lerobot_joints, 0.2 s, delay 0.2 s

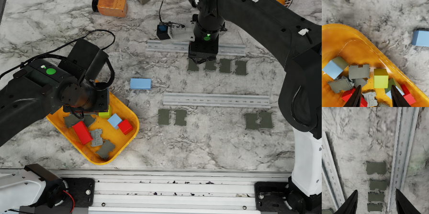R joints 31 123 107 -69 -5 -55, 366 -65 79, 2 11 -99, 100 -7 1, 54. L joints -29 76 49 -52 -6 -32, 224 200 74, 21 1 -98, 5 -100 0, 43. Camera 7 -6 712, 30 6 -95, 2 -100 -5
{"right_j1.pos": 30.9, "right_j2.pos": 123.2, "right_j3.pos": 107.0, "right_j4.pos": -69.0, "right_j5.pos": -5.3, "right_j6.pos": -54.7, "right_grip.pos": 59, "left_j1.pos": -28.9, "left_j2.pos": 76.4, "left_j3.pos": 49.0, "left_j4.pos": -52.2, "left_j5.pos": -6.0, "left_j6.pos": -31.7, "left_grip.pos": 47}

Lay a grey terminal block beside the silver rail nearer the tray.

{"right_j1.pos": 30.9, "right_j2.pos": 123.2, "right_j3.pos": 107.0, "right_j4.pos": -69.0, "right_j5.pos": -5.3, "right_j6.pos": -54.7, "right_grip.pos": 59, "left_j1.pos": -13.1, "left_j2.pos": 86.8, "left_j3.pos": 64.8, "left_j4.pos": -69.8, "left_j5.pos": 6.2, "left_j6.pos": -0.7, "left_grip.pos": 48}
